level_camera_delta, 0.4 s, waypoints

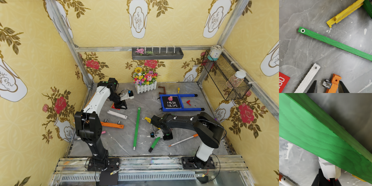R 199 870 318, 26 97 2, -7 0 100, 17. L -112 693 468, 48 88 2, 25 -12 -96, 31. Camera 889, -1 76 65, 100 1 0

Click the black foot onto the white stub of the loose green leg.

R501469498499500500483 L500500500500500500501
